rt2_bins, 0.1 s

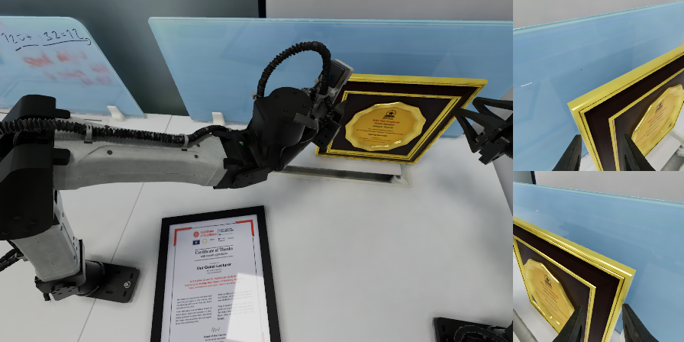R 365 -318 217, 82 56 -9, 57 -81 13, 37. L 367 -77 220, 83 -53 -14, -55 -82 -14, 37. Camera 1 -9 568, 48 14 -87, 15 -99 -7

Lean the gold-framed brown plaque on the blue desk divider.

0 134 127 128 128 128 127 160 134 129 127 128 129 129 159
